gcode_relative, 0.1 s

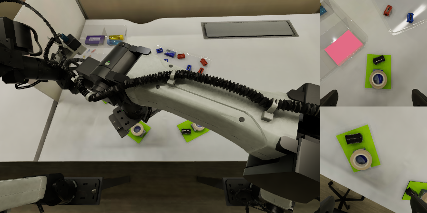R 209 66 127, 6 2 -100, 60 -80 2, 94. L 367 265 148, 45 -45 -77, -71 -70 0, 93. Camera 59 -7 541, 42 2 -91, 0 -100 -3

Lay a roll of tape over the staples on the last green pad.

T1 G91 G1 X0.6 Y-2.4 Z1.4 A-0.1 B0.1 C0.0 S93.7
T2 G91 G1 X0.0 Y0.0 Z0.0 A0.0 B0.0 C0.0 S93.7
